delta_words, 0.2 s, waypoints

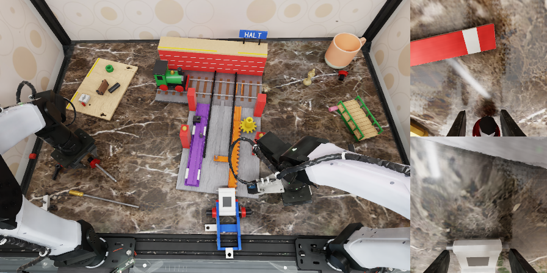R 223 681 170, 28 96 4, -10 -2 100, 65. L -368 680 256, 7 99 -7, 59 1 80, 38. Camera 702, -2 90 44, 100 3 0

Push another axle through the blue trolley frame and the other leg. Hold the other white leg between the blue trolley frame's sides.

R right 4 down 4 near 2 tipaway 0 open 1 L open 1
